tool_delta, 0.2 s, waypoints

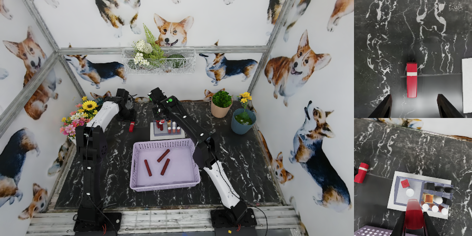R -82 705 610, -17 83 53, 96 2 27, 22. L -292 802 654, 4 94 34, 100 -4 -2, 60. Camera 889, 0 77 64, 100 0 0

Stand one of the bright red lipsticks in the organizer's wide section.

R490501505498496499489 L493497515504496501499
